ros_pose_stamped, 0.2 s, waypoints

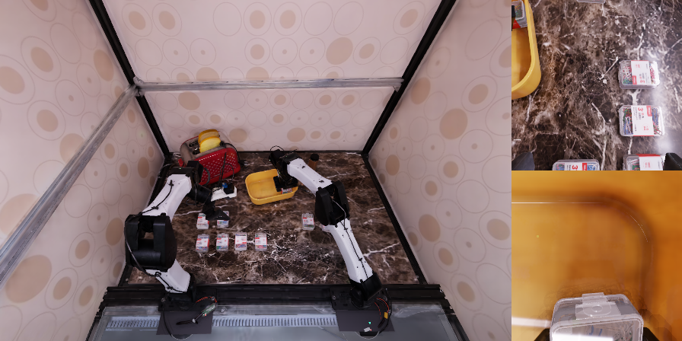R 475 -85 27, 21 -11 -97, 22 -96 16, 51. L 285 172 164, -2 -70 -71, -100 0 2, 90. Camera -140 57 880, 65 0 -76, 0 -100 -1
right_pose: {position: {x: 0.4751, y: -0.0846, z: 0.0268}, orientation: {x: 0.986, y: 0.116, z: 0.101, w: 0.068}}
right_gripper: {position: 0.0508}
left_pose: {position: {x: 0.2848, y: 0.1715, z: 0.1639}, orientation: {x: 0.656, y: -0.653, z: 0.259, w: 0.274}}
left_gripper: {position: 0.0904}

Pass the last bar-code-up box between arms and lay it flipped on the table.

right_pose: {position: {x: 0.4758, y: -0.0824, z: 0.0639}, orientation: {x: 0.982, y: 0.116, z: 0.139, w: 0.055}}
right_gripper: {position: 0.0094}
left_pose: {position: {x: 0.2834, y: 0.1715, z: 0.1630}, orientation: {x: 0.657, y: -0.652, z: 0.261, w: 0.274}}
left_gripper: {position: 0.0917}
